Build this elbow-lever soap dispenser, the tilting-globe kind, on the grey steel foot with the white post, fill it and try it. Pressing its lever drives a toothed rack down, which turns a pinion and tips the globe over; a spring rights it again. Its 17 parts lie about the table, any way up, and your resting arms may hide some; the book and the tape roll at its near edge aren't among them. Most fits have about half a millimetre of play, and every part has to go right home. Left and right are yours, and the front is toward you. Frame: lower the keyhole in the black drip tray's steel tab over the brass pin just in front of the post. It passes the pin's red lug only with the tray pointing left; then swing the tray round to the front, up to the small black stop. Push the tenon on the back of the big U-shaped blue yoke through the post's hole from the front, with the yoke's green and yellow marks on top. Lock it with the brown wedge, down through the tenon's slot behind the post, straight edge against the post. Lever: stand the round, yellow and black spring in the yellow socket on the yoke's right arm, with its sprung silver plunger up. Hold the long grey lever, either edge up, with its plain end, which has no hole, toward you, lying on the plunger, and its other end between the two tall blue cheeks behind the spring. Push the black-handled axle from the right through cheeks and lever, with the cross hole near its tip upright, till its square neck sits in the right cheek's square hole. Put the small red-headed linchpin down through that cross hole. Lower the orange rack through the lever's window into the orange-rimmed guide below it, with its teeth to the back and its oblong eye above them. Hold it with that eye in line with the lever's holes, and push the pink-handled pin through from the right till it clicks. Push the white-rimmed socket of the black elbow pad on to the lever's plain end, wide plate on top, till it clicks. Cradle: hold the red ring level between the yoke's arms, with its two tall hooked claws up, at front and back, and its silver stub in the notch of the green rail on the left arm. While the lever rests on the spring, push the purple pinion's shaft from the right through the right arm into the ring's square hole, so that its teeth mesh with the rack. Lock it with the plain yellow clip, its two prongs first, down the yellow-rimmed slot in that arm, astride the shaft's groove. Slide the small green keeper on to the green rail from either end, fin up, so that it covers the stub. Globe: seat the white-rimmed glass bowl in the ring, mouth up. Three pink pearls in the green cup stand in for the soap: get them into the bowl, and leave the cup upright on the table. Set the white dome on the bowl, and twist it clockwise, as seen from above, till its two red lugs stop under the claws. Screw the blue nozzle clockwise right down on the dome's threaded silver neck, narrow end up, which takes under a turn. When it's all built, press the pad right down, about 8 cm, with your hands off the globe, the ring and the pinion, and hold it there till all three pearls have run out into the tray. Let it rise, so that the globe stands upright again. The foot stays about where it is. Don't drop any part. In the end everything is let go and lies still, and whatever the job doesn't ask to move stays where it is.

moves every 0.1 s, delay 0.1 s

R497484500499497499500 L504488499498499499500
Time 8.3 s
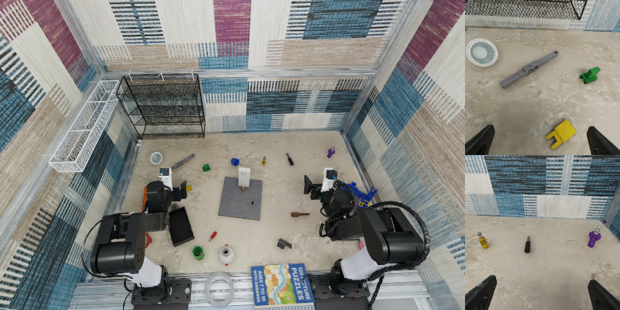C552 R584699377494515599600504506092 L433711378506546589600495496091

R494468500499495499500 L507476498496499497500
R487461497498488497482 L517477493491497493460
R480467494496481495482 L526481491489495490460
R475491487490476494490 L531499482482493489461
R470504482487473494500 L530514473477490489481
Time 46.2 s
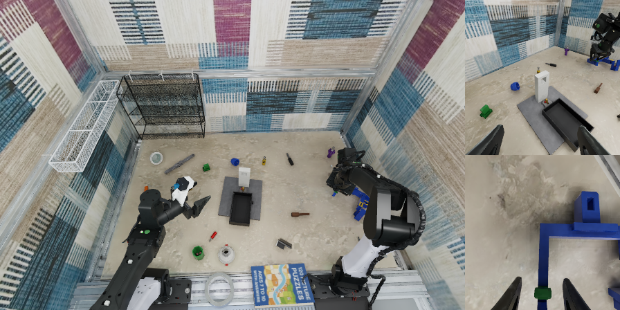C552 R611718372525593527577498437041 L471676348571521567568499427073

R504499509505498499500
R504502509504498499500
R504505508503498499500
R504508507
R504506506
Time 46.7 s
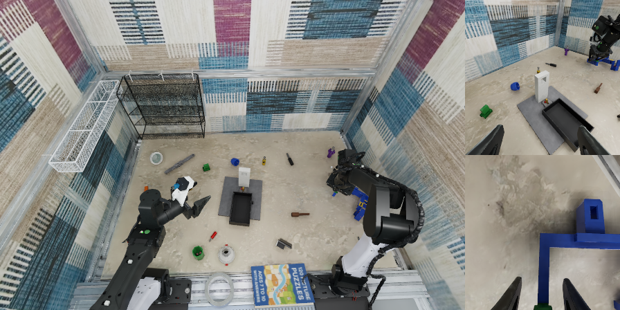C552 R612720374525592529577499437041 L471676348571521567568499427073

R504505506
R504505507
R504507507
R504508506
R504505505
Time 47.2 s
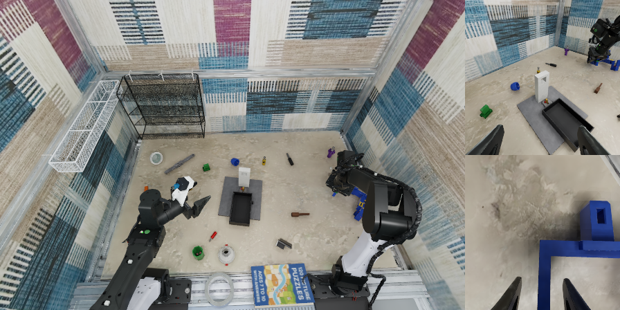C552 R613724375525592529577499437041 L471676348571521567568499427073

R503501505
R502499505
R502499504
R502499504
R502499503
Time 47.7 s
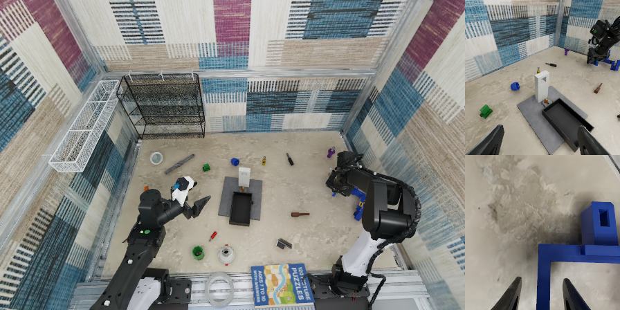C552 R614724375526592530577499437041 L471676348571521567568499427073

R501499503
hold
hold
hold
hold
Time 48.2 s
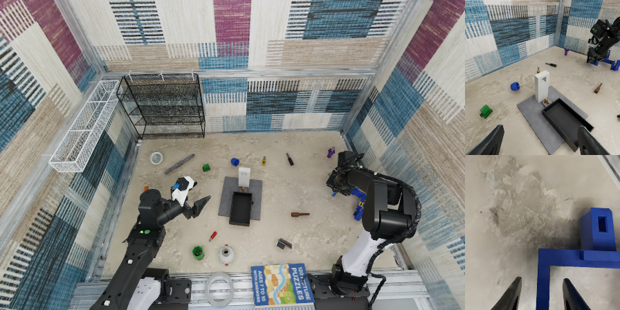C552 R614724376526591531578499438041 L471676348571521567568499427073

hold
hold
R500500499499500501460
R500500499499500501460
R500500499499500500483
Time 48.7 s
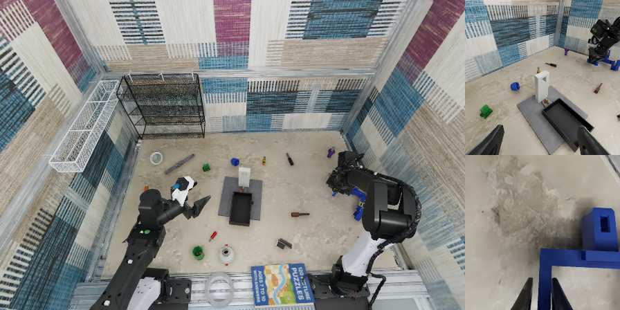C552 R614724376525592531578500438013 L471676348571521567568499427073

R500500499499500500488
R500500499499500500488
R500500499499500500488
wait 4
R500492500 L491499507495494501500
R500484501 L482498514491488503500
R500477501 L474496518488483504500
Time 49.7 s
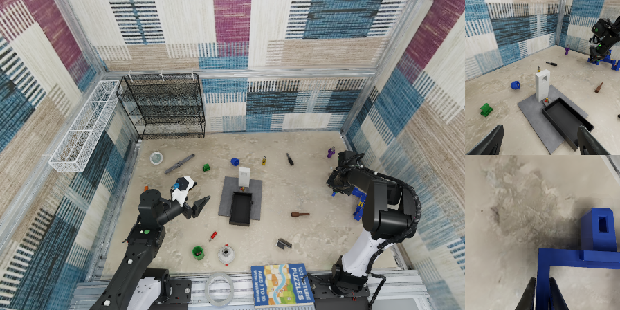C552 R614724375525592530578499438013 L470676349570523568570498429073

R501471504 L470494518487481505500
R497466504504500498490 L468498514485481506500
R494462503506500498490 L466503510483481507500
R484456499507499497490 L465504505482481507500
R475452497508498497490 L464505501482481507500
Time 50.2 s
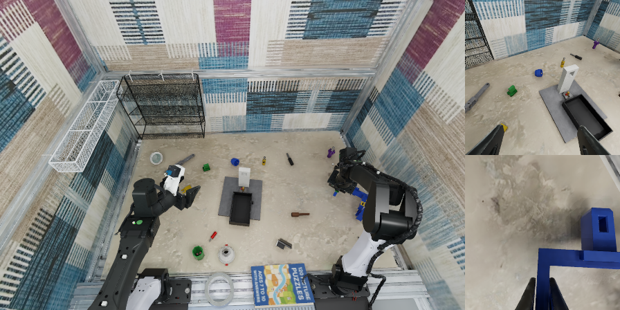C552 R612718373523594525579497439013 L457674356549540577586493449073

R466453495508496496490 L468504496483483507500
R465458493507497495490 L472504494485485507500
R467463490506498494490 L474504492486486506500
R481473492506501495490 L482504493490490505500
R481476495506501494490 L481502492490490505500
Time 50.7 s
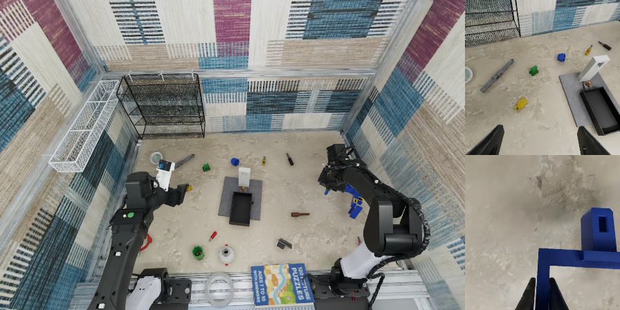C552 R595708369520594529585498447013 L446675355531556577594494467073

R477477498507500494490 L481500491490490505500
R468476498507498493490 L477496491490489505500
R476476501508499495490 L483496493493492504500
R478474504509500495490 L484498491492492504500
R475472507510500495490 L485499489492492504500
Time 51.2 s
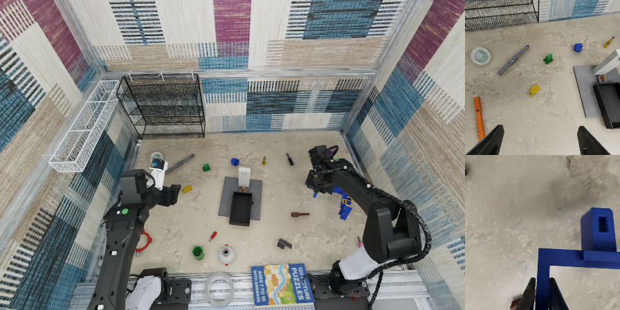C552 R584706366520594529588496452013 L440674352520565574597496477073

R468471507511499494490 L482496488491491505500
R475475507510499495490 L486495490494493504500
R477478505510500496490 L491497493496496503500
R475480505510500495490 L496500495497498501500
R467479505510499495490 L497498497
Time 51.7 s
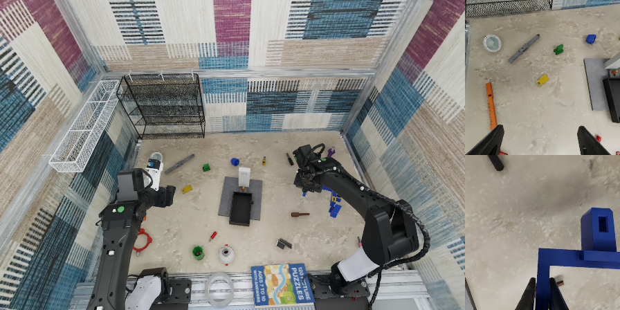C552 R571702366520592534590496457013 L436674349512571570599498484073

R474482507509499496490 L498497499
R476484506509500496490 L499496500
R474485503509501496490 L499495500
R466484502510499495490 L500497500
R473484504509499497490
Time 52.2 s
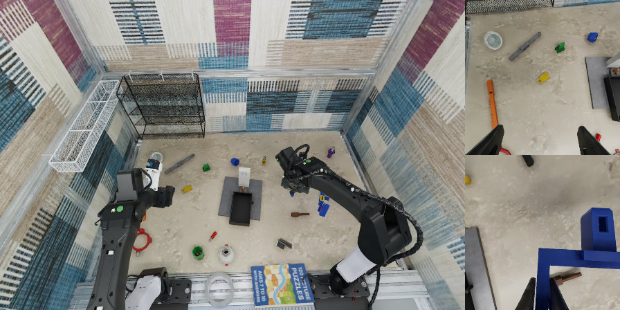C552 R557699365520590538593495464013 L435674349511572569599498485073

R475485503510500497490
R474484502510501497490
R466483501511499496490
R473485502510499497490
R475485501510500498490
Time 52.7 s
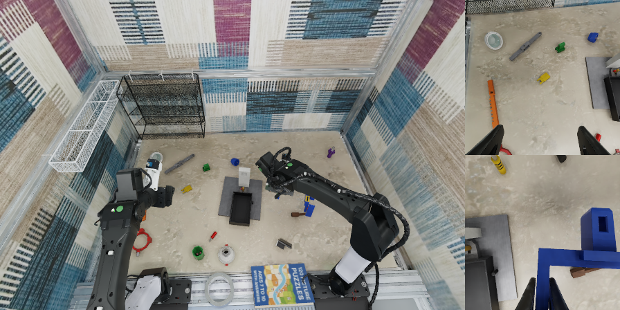C552 R540697362517588544596496472013 L435674349511572569599498485073

R475485500510500498490
R466484499511499498490
R472485500510499498490
R473487500510500499490
R474486500511501499490
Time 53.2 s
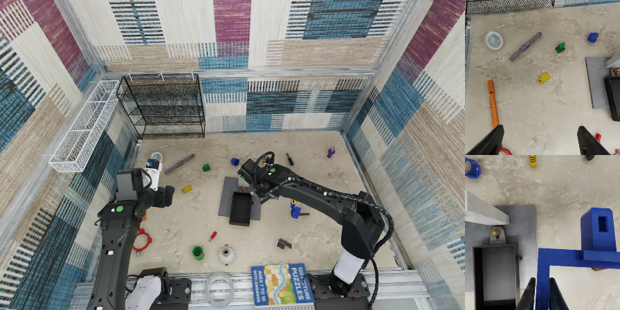C552 R529696360515587547597496476013 L435674349511572569599498486073

R466486498512500499490
R473486499510499499490
R473488500510500499490
R472489501510501499490
R465490500511500499490
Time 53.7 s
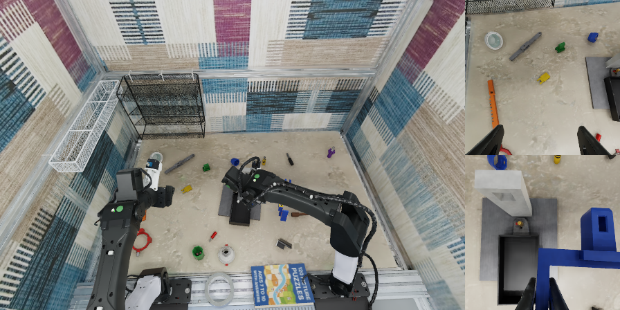C552 R515696357513585551598497480013 L435674349511572569599498486073

R472490499510499500490
R473492499510500500490
R472492502511500500490
R465493503512500501490
R471494501510499500490
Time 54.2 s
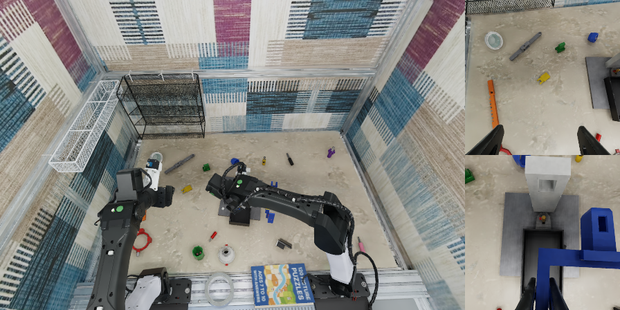C552 R501698354510583554599498485013 L435674349511572569599498486073

R478497506510500501490
R484497513510501501490
R485498517510501501490
R483497516510501502490
R488493514510501502490
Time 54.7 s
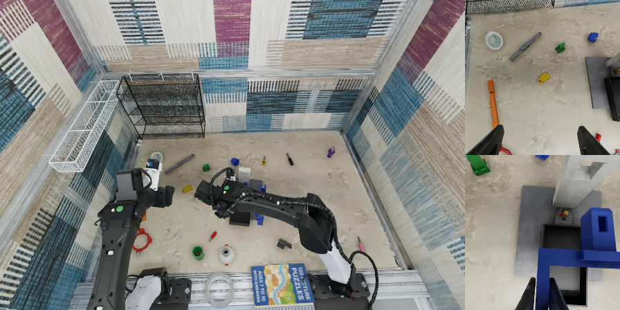C552 R494703354509583555599498487013 L435674349511572569599498486073

R493490515510501501490
R497488516509501501490
R499489518509501501490
R500491519509501500490
R501492519509501500490
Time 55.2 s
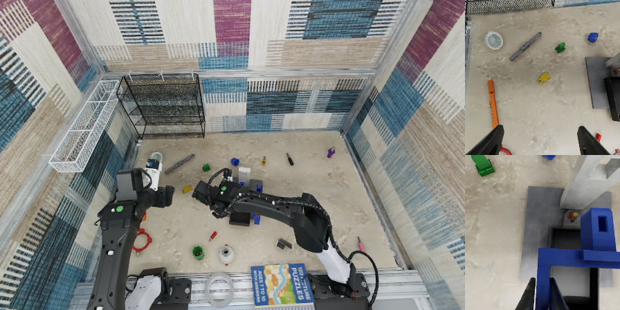C552 R492705355507582556599500488013 L435674349511572569599498486073

R501494518508501500490
R501493516508501499490
R501492513508501499490
R501492510507501499490
R501490510508501500490
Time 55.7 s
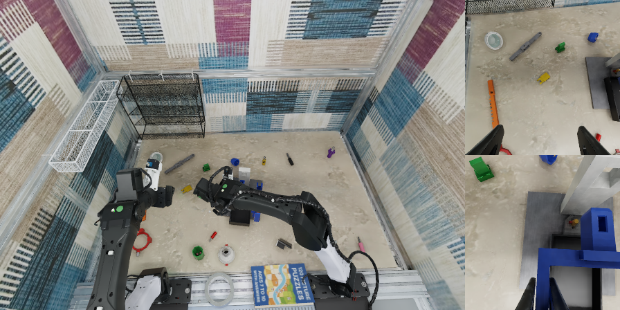C552 R492706358507582557599500487013 L435674349511572569599498486073

R501489510508501500490
R501489509507501500490
R502490508507501499490
R503492506505501499490
R502493504504501499490
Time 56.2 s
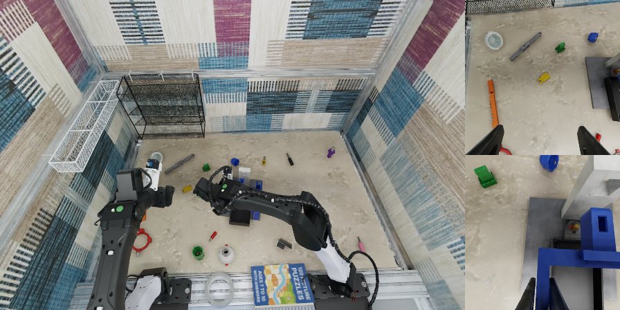C552 R492705360507580560599501487013 L435674349511572569599498486073

R502495502
R501497500
R501498500
R501498499
hold
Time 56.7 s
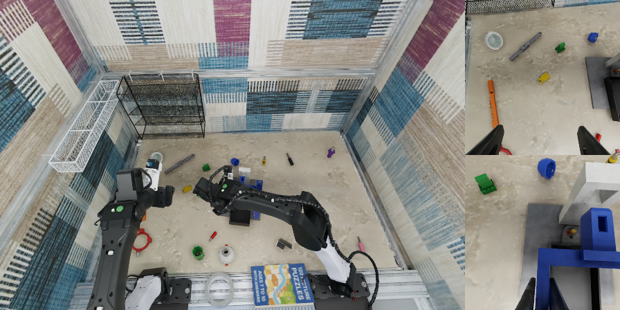C552 R492704361509578562599500486013 L435674349511572569599498486073

R500498499
R500498499
R500498500
R500498500
R500498499
R500498499
R500498499
R500498500
R500498500
R500498500
R500498499
R500498499
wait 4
R501501503
R502501505
R502501506
R502501508500501500490
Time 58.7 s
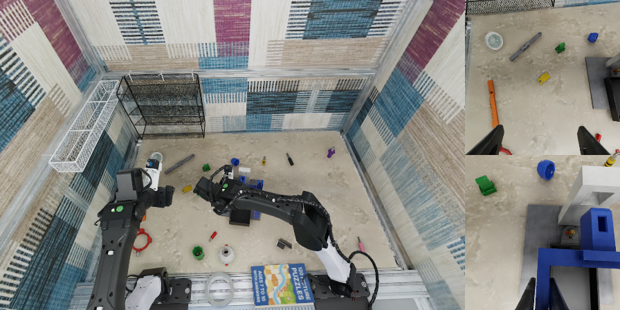C552 R493703362509578562599500486013 L435674349511572569599499486073

R502501509
R501500509501500499490
R499500506
R497500504
R496500503
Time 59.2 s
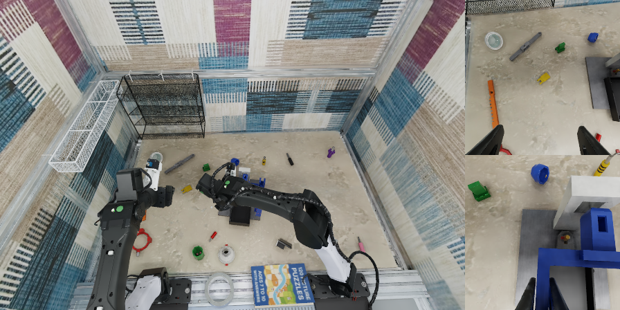C552 R495703364511578562599500484013 L435674349511572569599499486073

R496500503
R496500503
R496500503
R497501503
R498503502
R499505502
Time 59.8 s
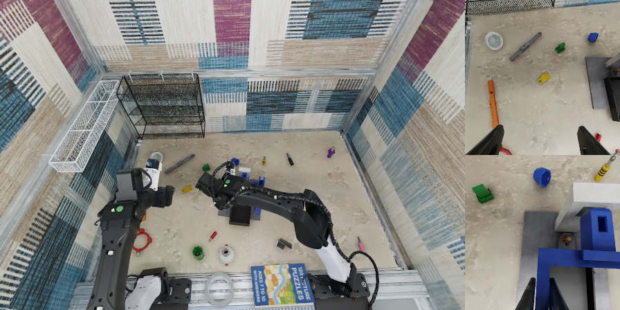C552 R494702365510577563599500485013 L435674349511572569599499486073

R499505501
R499505501
R500505501
R500504501
R500502500
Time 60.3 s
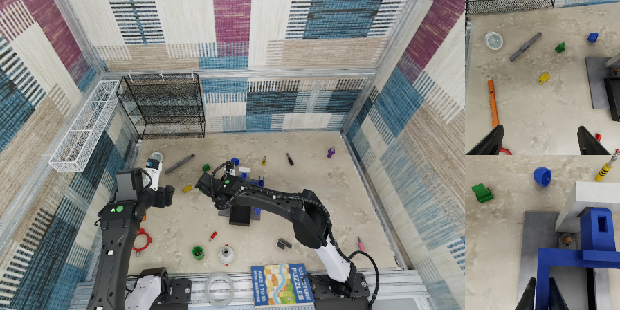C552 R494703365510577563599500485013 L435674349511572569599499486073

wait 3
R499501499
R497502497
R497502497
R497501497
R498500497
R498499497
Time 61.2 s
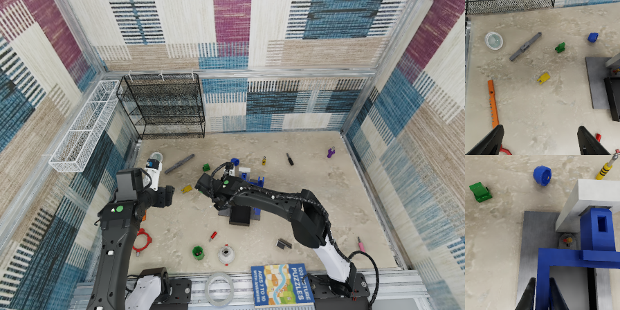C552 R494704365510577563599499485013 L435674349511572569599499486073

R498499497
R498499497
R498499497
R499500498
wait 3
R502500502
R503500504
R504500506
R505500507
R504500509
R504500511
R503500512
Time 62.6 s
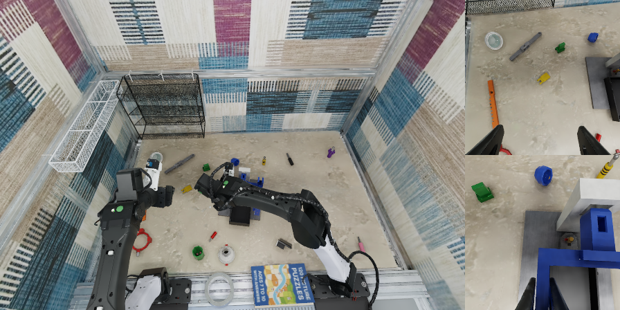C552 R493704365510577563599500484013 L435674349511572569599499486073

R502500513
R501501513
R502500514
R502500514
R502500513
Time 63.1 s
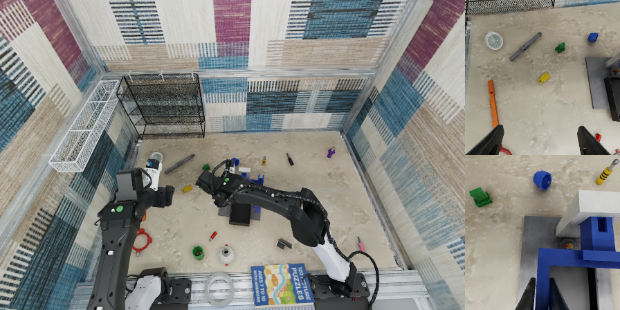C552 R494704368511577563599499484013 L435674349511572569599499486073

R502500513
R502500514
R502499514
R502499514
R502499513
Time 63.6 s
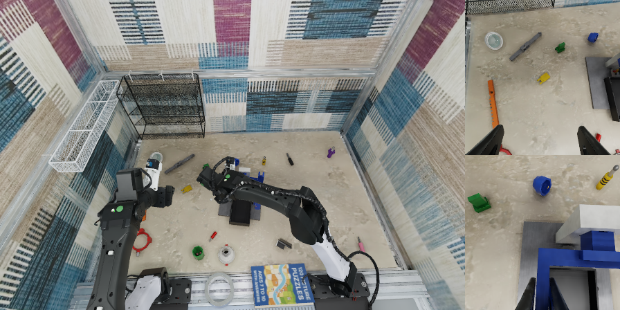C552 R494704371511577563599499484013 L435674349511572569599499486073

R502500513
R502499512
R502499511
R502500511
R502500511
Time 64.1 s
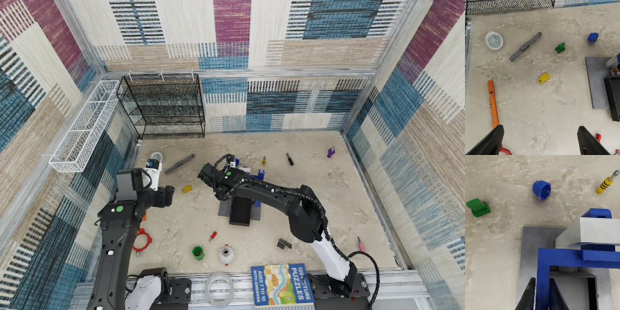C552 R495704374511577563599499484013 L435674349511572569599499486073

R501500509
R501500508
R501500506
R501500506
R501500506
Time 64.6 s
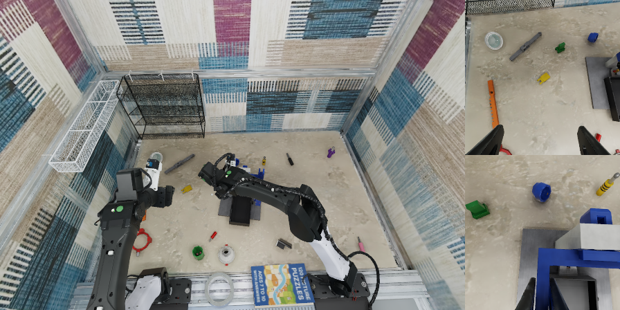C552 R495704375511577563599499484013 L435674349511572569599499486073

R501499505
R500500505
R500500505
R500500500500500500490
hold
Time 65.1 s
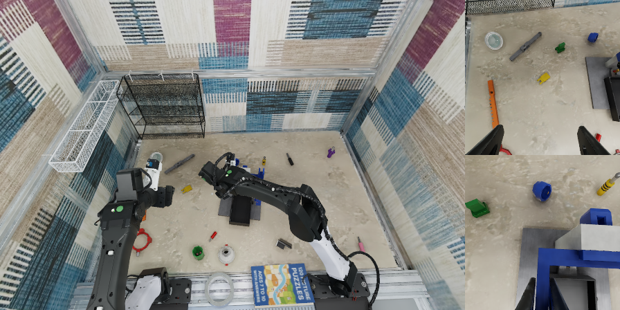C552 R495704375511577563599498485013 L435674349511572569599499486073

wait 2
R500500500500500500525
R500500500500500500525
R500500500500500500520
R498502496
R497503494
